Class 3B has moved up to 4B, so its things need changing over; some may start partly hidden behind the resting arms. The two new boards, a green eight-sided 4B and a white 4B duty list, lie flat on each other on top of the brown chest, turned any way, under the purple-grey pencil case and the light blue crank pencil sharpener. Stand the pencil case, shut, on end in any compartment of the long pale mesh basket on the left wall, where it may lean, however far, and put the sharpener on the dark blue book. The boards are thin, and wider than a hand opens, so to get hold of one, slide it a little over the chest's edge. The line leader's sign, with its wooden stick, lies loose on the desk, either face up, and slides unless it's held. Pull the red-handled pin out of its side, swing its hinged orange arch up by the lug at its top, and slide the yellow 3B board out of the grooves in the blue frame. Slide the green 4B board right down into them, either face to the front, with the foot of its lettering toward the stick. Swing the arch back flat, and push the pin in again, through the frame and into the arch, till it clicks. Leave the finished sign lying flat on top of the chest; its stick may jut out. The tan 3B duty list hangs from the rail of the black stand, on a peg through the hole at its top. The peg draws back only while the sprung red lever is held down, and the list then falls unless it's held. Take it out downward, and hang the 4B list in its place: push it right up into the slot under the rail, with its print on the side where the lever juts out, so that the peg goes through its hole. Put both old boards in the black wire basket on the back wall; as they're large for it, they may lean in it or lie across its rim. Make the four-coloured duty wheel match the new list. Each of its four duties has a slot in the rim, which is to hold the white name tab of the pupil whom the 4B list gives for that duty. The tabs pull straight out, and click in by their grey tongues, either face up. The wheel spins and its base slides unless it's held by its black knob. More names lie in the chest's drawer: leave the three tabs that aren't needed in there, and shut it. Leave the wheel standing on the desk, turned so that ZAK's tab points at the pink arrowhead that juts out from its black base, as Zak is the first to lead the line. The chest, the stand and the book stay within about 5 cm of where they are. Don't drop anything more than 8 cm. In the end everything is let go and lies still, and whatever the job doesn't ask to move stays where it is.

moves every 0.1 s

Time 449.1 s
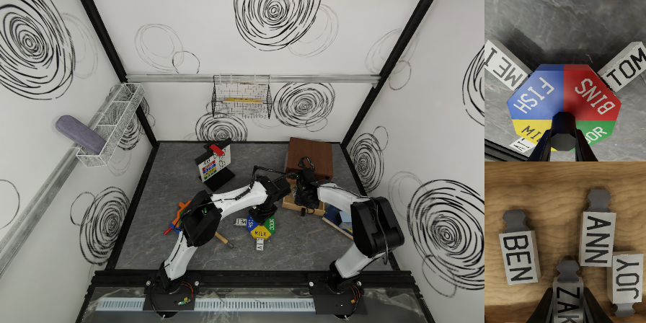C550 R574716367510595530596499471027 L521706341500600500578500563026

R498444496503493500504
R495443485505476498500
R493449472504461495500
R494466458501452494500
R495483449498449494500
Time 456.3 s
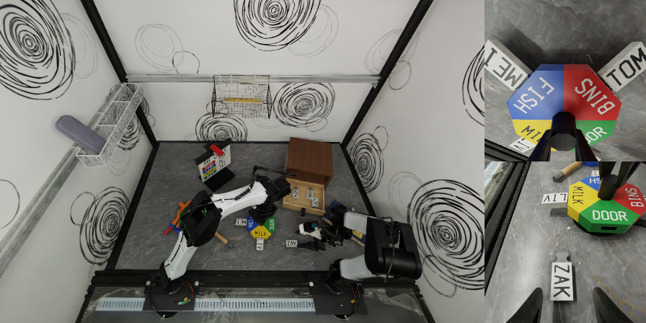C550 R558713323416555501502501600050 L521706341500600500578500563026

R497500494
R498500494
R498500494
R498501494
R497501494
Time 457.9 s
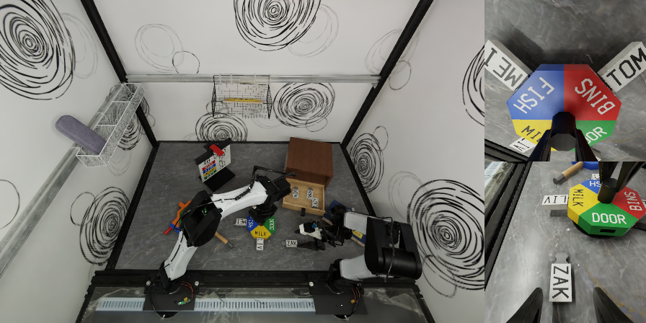C550 R557713323416554502501499600050 L521706341500600500578500563026

R498502494497500501500
R499502494
R499502494
R499501495
R499501495
R495507496499500501500
R493511497
R492513498500500500500
R494512499
R495511499498502501500
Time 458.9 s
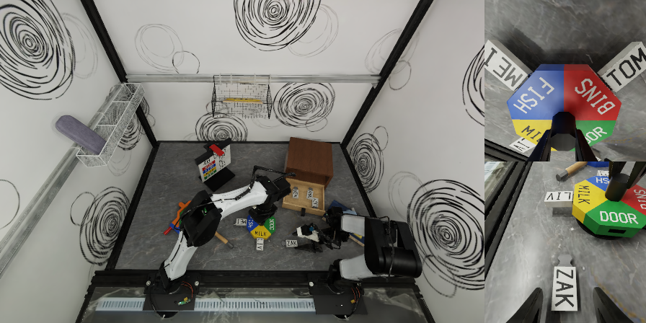C550 R555716322416554501500497600050 L521706341500600500578500563026

R496510498497502501500
R496509497496501501500
R497509497497501501500
R497510497497501501500
R498509497497501501500
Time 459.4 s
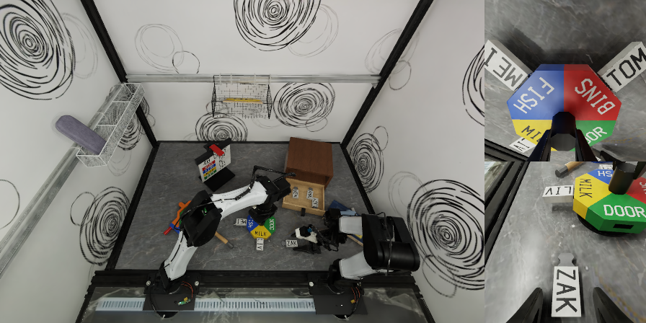C550 R554719321415553501501499600050 L521706341500600500578500563026

R498506498
R499503499
R499502497
R499502497
R499502496
R499502497
R499501497
R499502497
R499502497
R499502497
R499501497
R499501497
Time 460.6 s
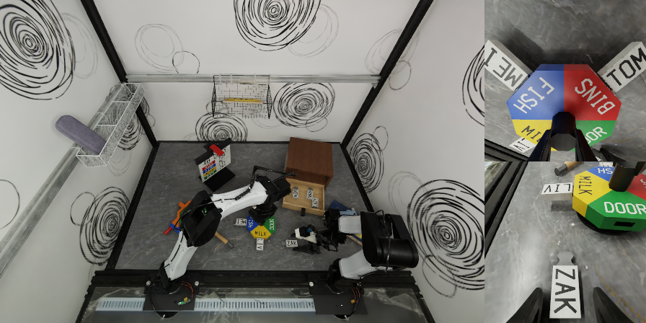C550 R554720322415553501501499600050 L521706341500600500578500563026

R499501497
R499501497
R499501497
R499501497
R499501497
R499501497
R499501498
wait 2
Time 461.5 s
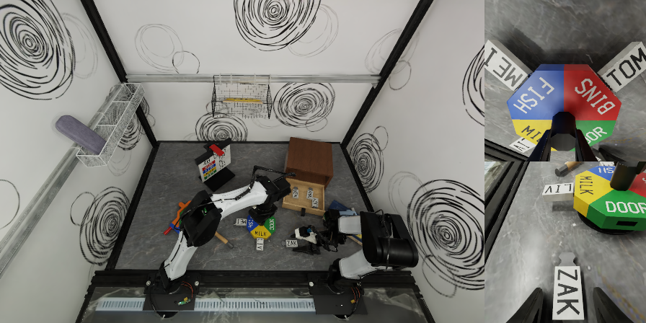C550 R554720321415553501501501600050 L521706341500600500578500563026

hold
R500500499500500500494
R500500499500500500494
R500500499500500500488
R500500500500500500488
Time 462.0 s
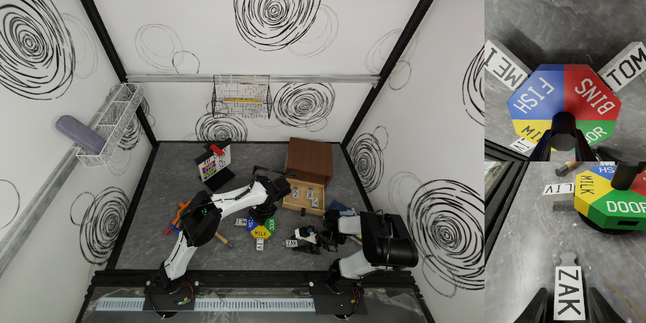C550 R554720321415553501501501600038 L521706341500600500578500563026

R500500500500500500488
R500500500500500500488
R500500500500500500488
R500500500500500500488
R500500500500500499494
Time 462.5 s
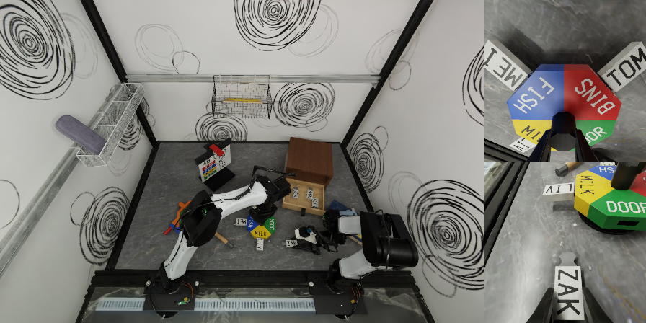C550 R554720321415553501501501600027 L521706341500600500578500563026

R500500500500500499494
R500500500500500500494
R501500501501500500504
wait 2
R501488501
R501477501
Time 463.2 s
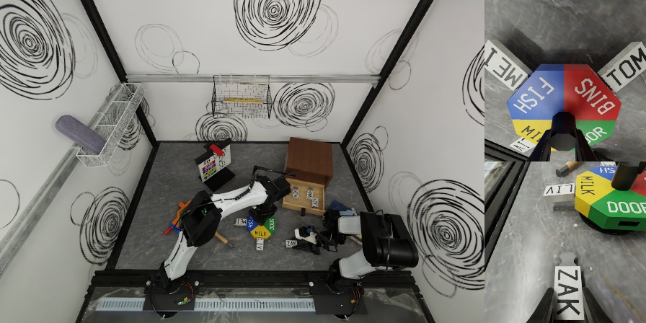C550 R554719320415553500501502600027 L521706341500600500578500563026

R499466514500502501500
R498460529500505503500
R497468535499506504500
R496478532499506505500
R496487526500505504500
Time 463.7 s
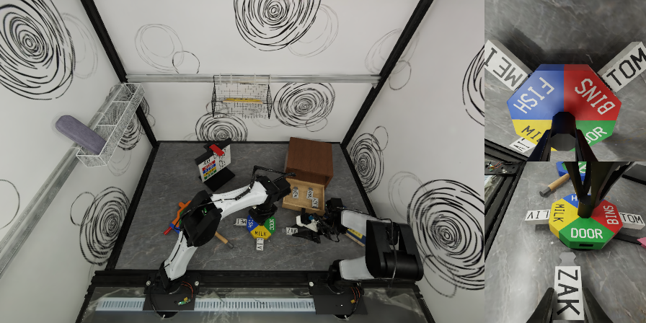C550 R553709330414550506507500600027 L521706341500600500578500563026

R497491525501504504500
R498491525503503503500
R498491523504502503500
R498495516504501502500
R497499510502501501500
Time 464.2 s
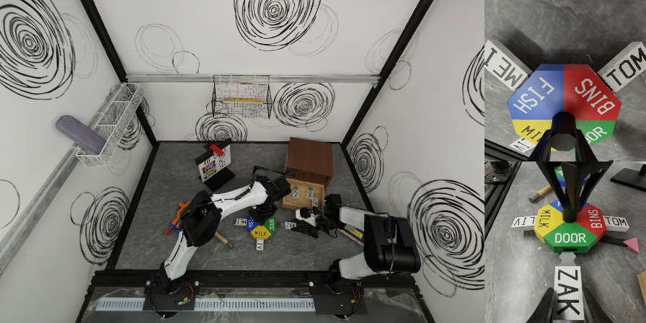C550 R553708336413548508510500600027 L521706341500600500578500563026

R497502507
R497504505501500501500
R497507502499500501500
R497506501
R498503501
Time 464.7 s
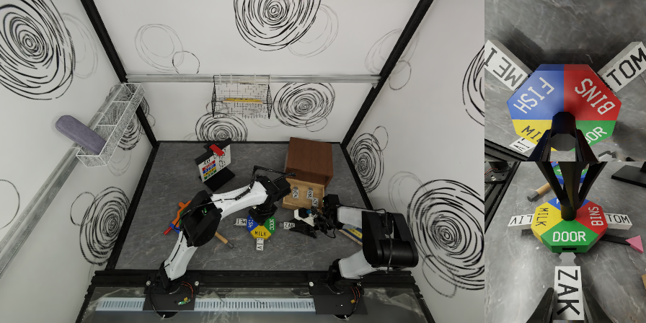C550 R552711336412548508510502599027 L521706341500600500578500563026

R499500502
R499499502
R499499502
R499499502
R499499502
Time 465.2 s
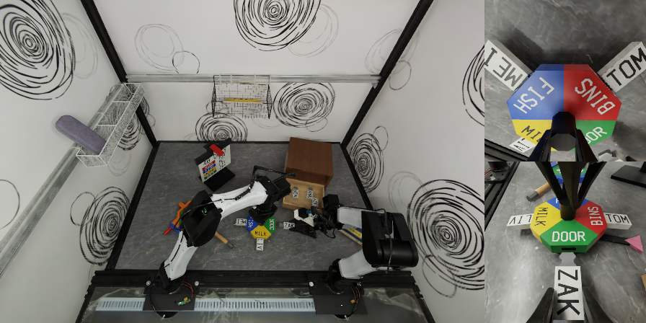C550 R552711336412547508510502599027 L521706341500600500578500563026

R499499502
R499499501
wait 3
R499503501
R498506501501501501500
R497508501
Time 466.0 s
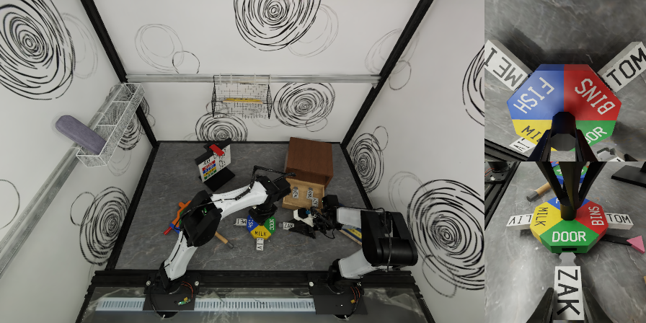C550 R551712336412547508510502599027 L521706341500600500578500563026

R498506502
R497504504
R496503504
R495504503
R495504503
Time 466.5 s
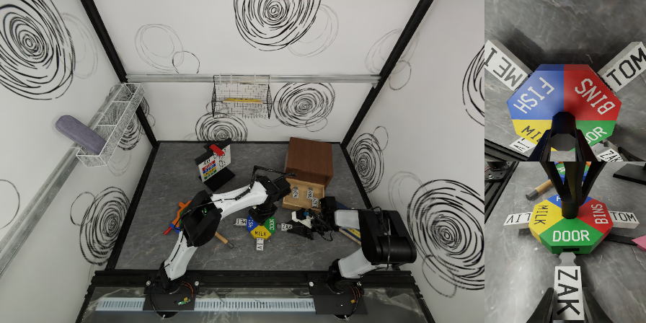C550 R550714336412546508510502599027 L521706341500600500578500563026

R497502504
R499501504
R501500504
R501500503
R501500502
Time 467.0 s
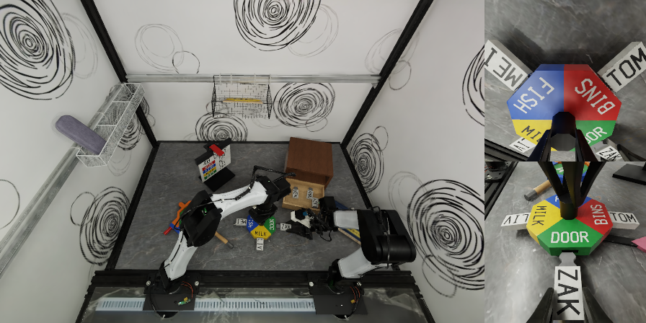C550 R549714336412546509511502599027 L521706341500600500578500563026

R501500502
R501500502
R501500502
R501500502
R501501502
R501500502
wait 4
R499501502
R497502502
R496503502
R496504501
R497505500
R497505500
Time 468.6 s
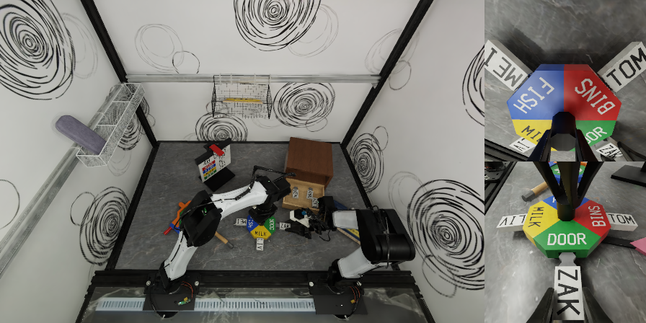C550 R548715337411546509511501599027 L521706341500600500578500563026

R497504499
R498505499
R498505499
R498505500
R498505499
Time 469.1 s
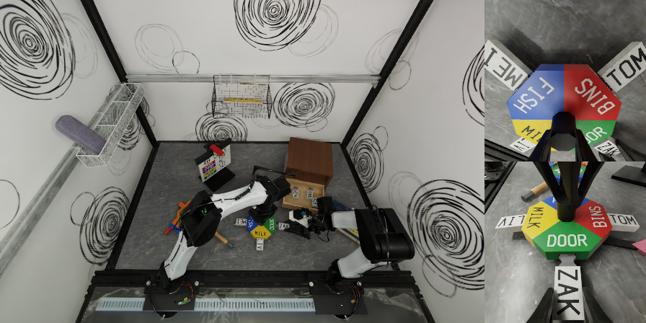C550 R547715337411545509511501599027 L521706341500600500578500563026

R498506499
R498506499
R498507498
R499507498
R500507498
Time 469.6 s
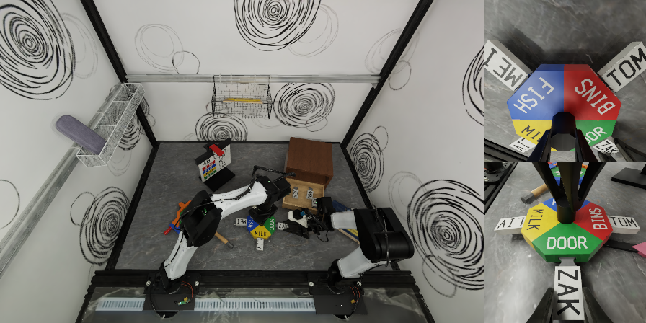C550 R546715338411544509511501599027 L521706341500600500578500563026

R500507498
R500507498
R500507498
R500507498
R500507498
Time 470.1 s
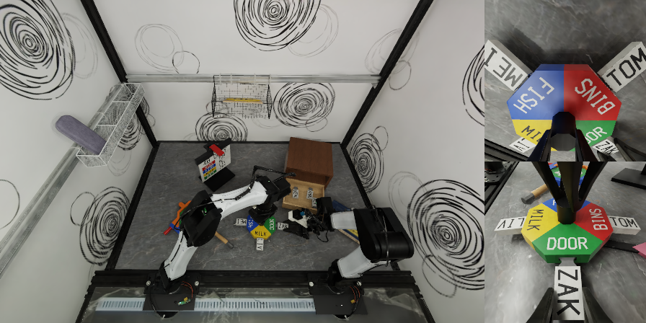C550 R546715337411544509511501599027 L521706341500600500578500563026

R501507499
R501507499
R501507499
R501507499
R501507499
R501507499
R501507499
R501507499
R500505500499500497500
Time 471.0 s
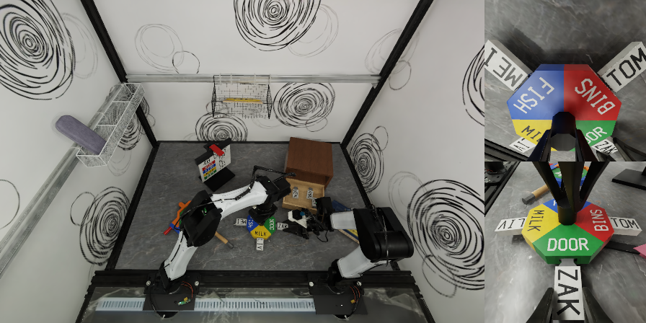C550 R546715337410543509510501599027 L521706341500600500578500563026

R499503500499500496500
R497502501499500496500
R495501501499500495500
R493501501499501495500
R492501502499501495500
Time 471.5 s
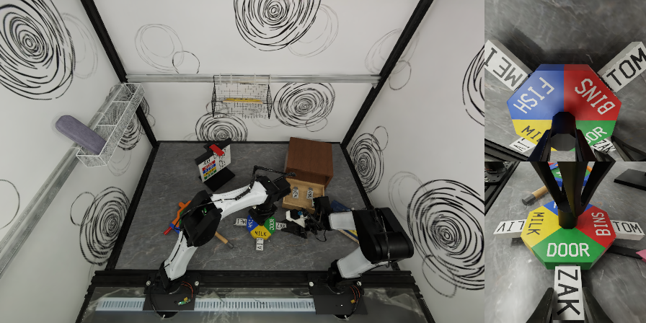C550 R544715338411545508510500600027 L521706341500600500578500563026

R492501502499502495500
R492501501499501496500
R494501500499501496500
R496502499499501497500 L503501499
R498502498 L505501498
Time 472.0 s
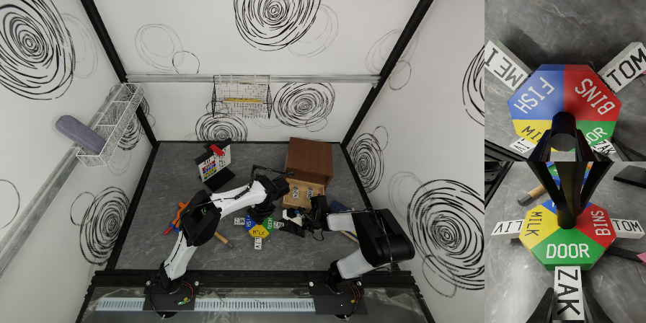C550 R541715339412547509511501599027 L519706341498600501578501563026

R499502498 L506501498
R499502498 L506501498
R502502498500500499500 L506501498
R505502497 L506501498
R506503497 L506501498
R506503497 L506501498
R504503496 L506501498
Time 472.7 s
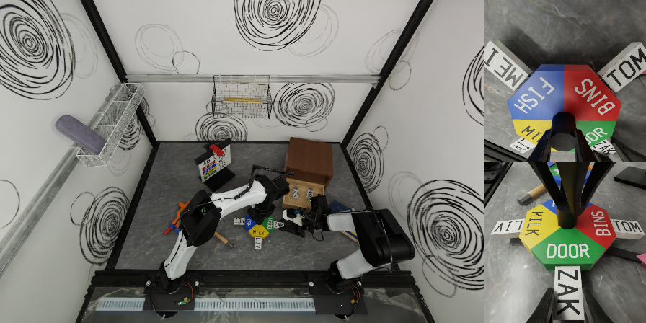C550 R541715339412547509510500599027 L519706341498600501578501563026

R504503496 L506501498
R504503496 L506501498
R504503496 L506501498
R504503496 L506501498
R504503496 L506501498
R504502497 L505501498
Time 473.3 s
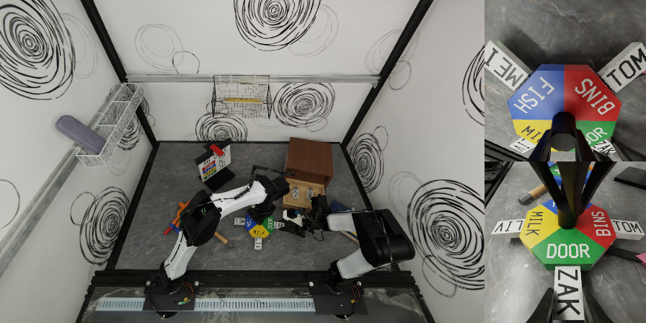C550 R542715338412547509510500599027 L520706341498600500578501563026

R503502497 L505501499
R502502498 L504501499
R501502499 L503500500
R501502499 L503500500
R501502499 L503501500
R501502499 L503501500
R501502499 L503501499
R501502499 L503500500
R501502499 L503501500
R501502499 L503501500
R501502499 L503500500
R501502499 L503501499
R501502499 L503501500
L503501500
L503501500
L503501500
L503501500
R500501499499500500535 L503500500500499499540
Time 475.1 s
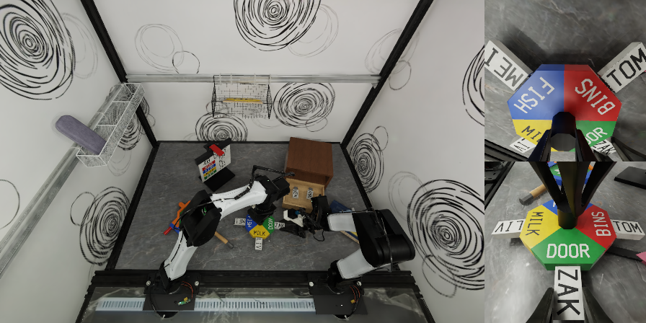C550 R543715338413548509510501599033 L520707341499600500578501563033

R500501499499500500535 L503500500500499498540
R498496502501499502521 L504499502501499498540
R496489509504499505500 L504495504503499498522
R495488511505498506500 L505494506503499498513
R494487511506499506500 L504494506503500498500
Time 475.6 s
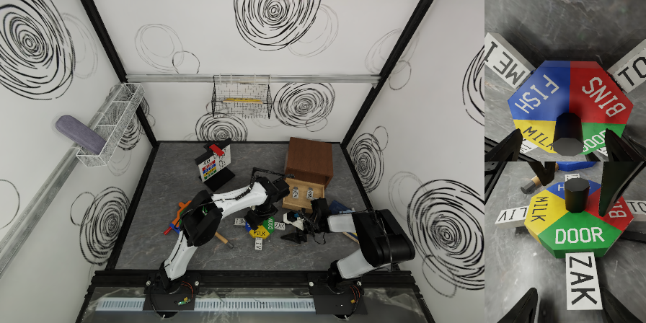C550 R544719334415552507511506599061 L520708339499600497578503563085

R494487512506499506500 L504494506503500498500
R494486512506499506500 L504494506503500498500
R494485513507499506500 L504494506503500498500
R494485513507499506500 L504494506504500498500
R494485513507499506500 L504494506504500498500
R504481504502497503500 L500488504503501499500
R514477495498495499500 L497481502502502499500
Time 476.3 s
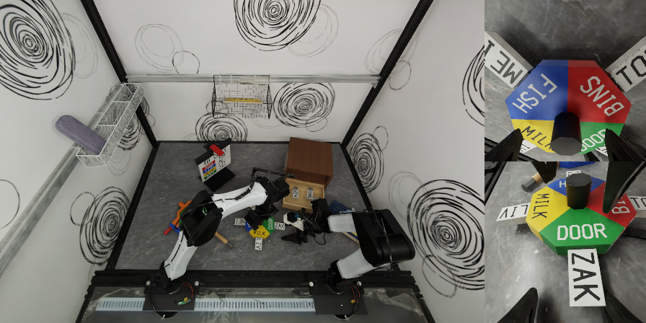C550 R545719334416554505511508599061 L520708339499600497578503563085

R524464505503497499500 L497482502502519499500
R530456513508498500500 L498482503503536499500
R529461514500509497500 L501483505503546497500
R525469511489519493500 L502483506504548497500
R518479510482530490500 L503483507504548496500
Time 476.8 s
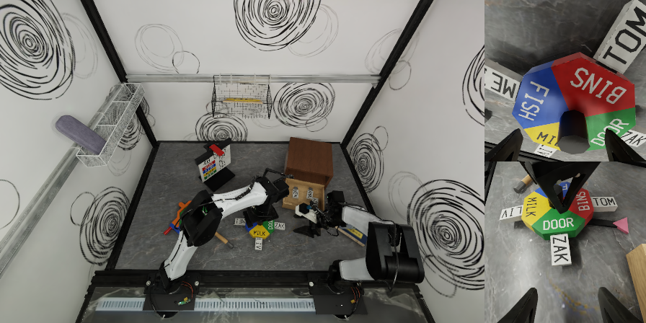C550 R557708338422561514523508597061 L519708338497600496596504528085

R516484517478538488500 L504484507504548496500
R515487524481543488500 L504484507504548496500
R514490526484545488500 L504484507504548496500
R515488529489547489500 L504484507504548496500
R516487532494549490500 L504484507504548496500
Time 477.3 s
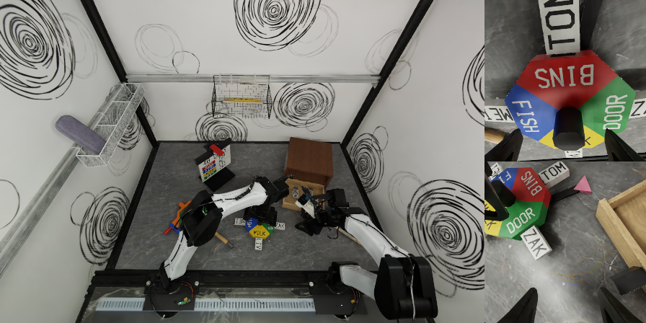C550 R562707340447580528566520572061 L519708338497600496596502473085

R516485533498550492500 L504484507504548496500
R516484534502551493500 L504484507504548496500
R516482534507552494500 L505484508504543496500
R516480534510552495500 L505484508504539496500
R516477533515552497500 L505484508505527496500
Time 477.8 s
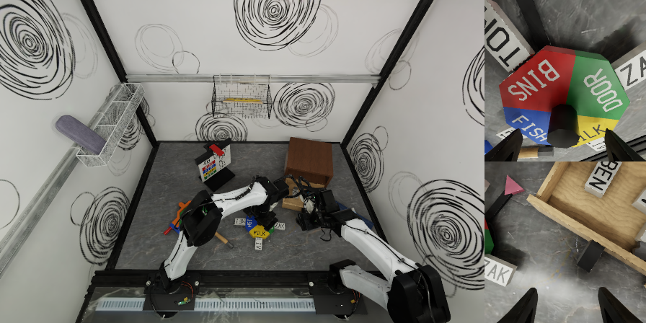C550 R568707343482589542596507527061 L518708338496600495571499430085

R516476531519552498500 L505485508505517496500
R507479528521545498500 L505485508505509496500
R500485524521537499500 L505485508505505496500
R497494523519528502500 L505488508505504496500
R498501524518522505500 L506491509505503496500
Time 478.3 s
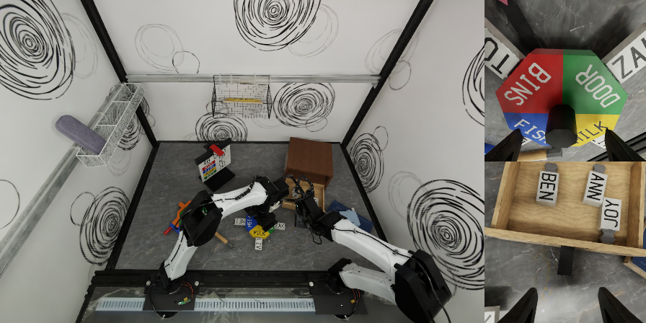C550 R570709346512584554599494488061 L518708338497600496564499423085

R499508521515516505500 L507494509505502496500
R496511519512510506500 L507496510505502496500
R491502519512506506500 L506496509505501496500
R489492520512504507500 L505495508504501497500
R487485521512503507500 L505494508504501497500
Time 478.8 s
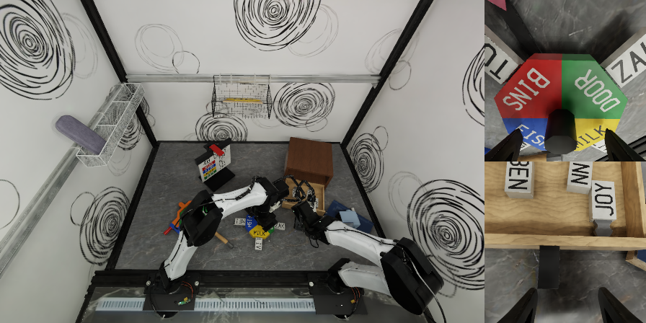C550 R572716346519582555597492478061 L519709339498600496564499423085

R488485519511502507500 L505493508504501497500
R489486517510502507500 L505492508504501497500
R489487516509502506500 L505492508504501497500
R490487515508502506500 L504493508504501497500
R490487515508502506500 L504493508504501497500
R490487515508502506500 L504493508504501497500
R490487515508502506500 L504493507504501497500
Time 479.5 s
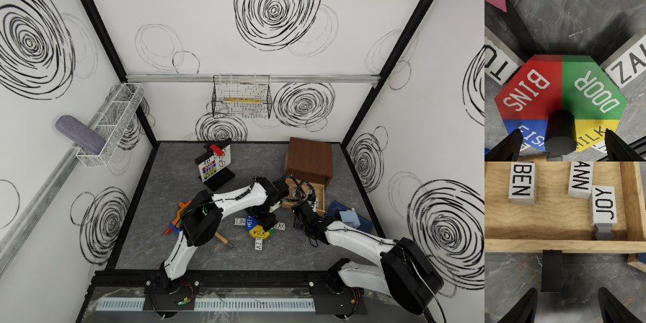C550 R572716347518581556597494478061 L519709339498600497564499423085

R490487515508502506500 L504492507504501497500
R490487515508502506500 L503493506504501498500
R490487515508502506500 L503492506503501498500
R490488515508501505500 L502493506503501498500
R491489513507501504500 L502492506503501498500
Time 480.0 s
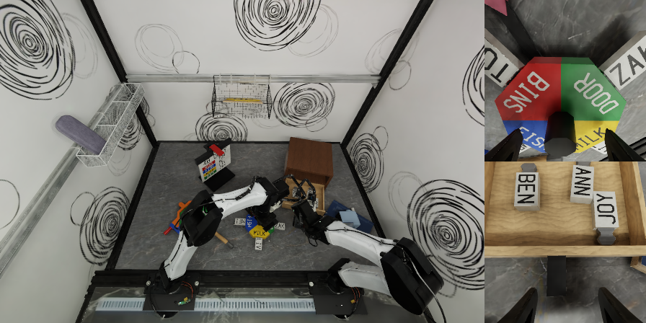C550 R571715348517579558597497476061 L520709339499600497563498423085

R493491510505500503500 L503492506503501498500
R495492507504500502500 L503493506503501498500
R496493506503500502500 L503492506503501498500
R496493506 L503492506503501498500
R496494506 L503492506503501498500
R496494506 L503492506503500498500
R496494506 L503493506503500498500
R496494505 L503493505503500498500
R496494505 L503493505503500498500
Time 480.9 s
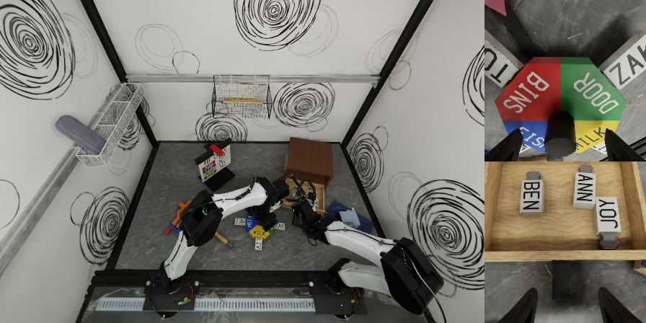C550 R570714349516578560597499476061 L520709339499600497563498422085

R496494505 L503493505503500498500
R497492517507500501500 L504494507503500498500
R497491529511500502500 L506495508503500498500
R500491536513500501500 L506495508503500498500
R503492538513499499500 L506496507503501498500
R504491537513498498500 L504497506503501499500
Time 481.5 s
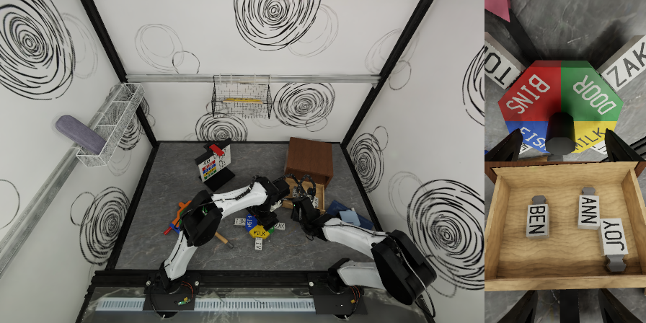C550 R571713358516573567597502475061 L520708340500600498563499422085

R504491536513498497500 L504498505
R505490536514498498500 L503498505
R505490536514499498500 L503498505
R506489537514499498500 L503498505
R506489537514499498500 L503498505
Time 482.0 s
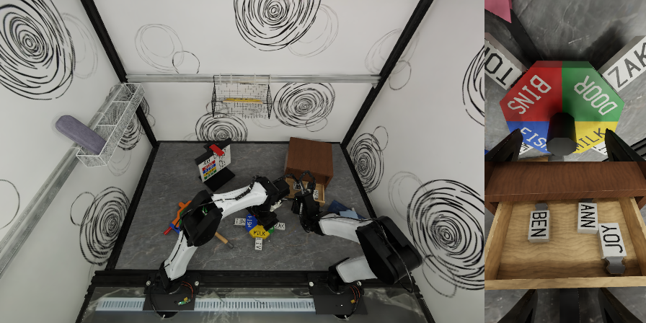C550 R574714369518565574597502475061 L520708340499600498563499422085

R505487538516498497500 L503498505
R504483540518498498500 L503498504
R504484539519498497500 L503498503
R505485537519499497500 L502500502
R505488534516499496500
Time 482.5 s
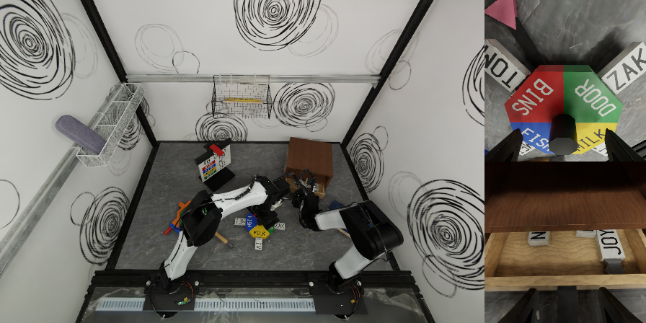C550 R576715379520553582597501475061 L521707341500600500562500422085

R506489531514499496500
R505487528512499497500
R504485526510499498500
R503485523509499499500
R503486522508499500500
